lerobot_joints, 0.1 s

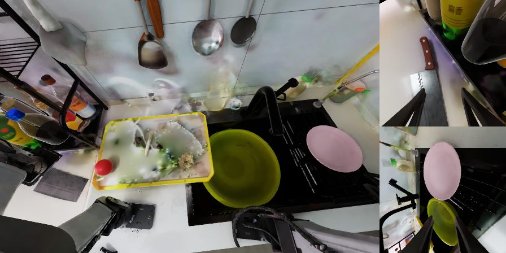R joints -84 103 71 -64 -44 -19, 146 -517 99, 69 14 -71, -65 -33 -69, 40. L joints 63 72 37 -17 -5 -2, 136 525 88, 21 59 -78, 92 -38 -4, 64. Camera 66 -9 551, 46 7 -88, 7 -100 -4
{"right_j1.pos": -84.3, "right_j2.pos": 102.9, "right_j3.pos": 71.3, "right_j4.pos": -64.0, "right_j5.pos": -44.1, "right_j6.pos": -19.5, "right_grip.pos": 43, "left_j1.pos": 62.8, "left_j2.pos": 71.5, "left_j3.pos": 37.4, "left_j4.pos": -16.9, "left_j5.pos": -4.6, "left_j6.pos": -2.1, "left_grip.pos": 69}

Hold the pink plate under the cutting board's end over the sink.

{"right_j1.pos": -86.6, "right_j2.pos": 108.2, "right_j3.pos": 74.5, "right_j4.pos": -64.2, "right_j5.pos": -47.5, "right_j6.pos": -17.0, "right_grip.pos": 42, "left_j1.pos": 63.7, "left_j2.pos": 76.5, "left_j3.pos": 36.9, "left_j4.pos": -8.9, "left_j5.pos": -8.1, "left_j6.pos": -7.0, "left_grip.pos": 68}
